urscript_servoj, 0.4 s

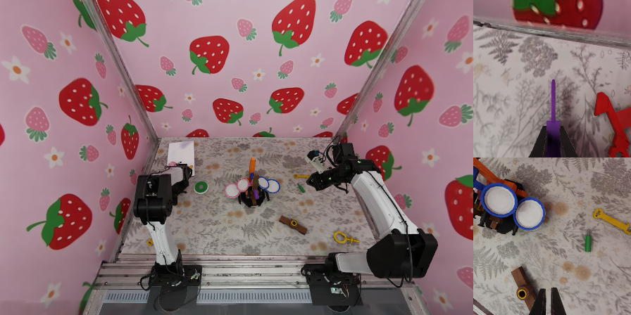R joints 1 79 74 -63 -21 -22, 306 -244 198, 34 37 -86, 47 -86 -18, 7. L joints 2 114 69 -56 -42 -104, 299 425 31, -16 67 -72, 98 20 -4, 11. Camera -118 62 886, 63 0 -78, -1 -100 -1
servoj([0.0134, 1.3802, 1.2879, -1.0966, -0.3745, -0.3827]) # right
rq_move(237) # right
servoj([0.0263, 1.9955, 1.2020, -0.9801, -0.7401, -1.8151]) # left
rq_move(225) # left

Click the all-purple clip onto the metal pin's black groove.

servoj([0.0621, 1.5124, 1.3099, -0.9788, -0.5840, -0.2655]) # right
rq_move(255) # right
servoj([0.0032, 1.9231, 1.2683, -1.0451, -0.6197, -1.5765]) # left
rq_move(255) # left
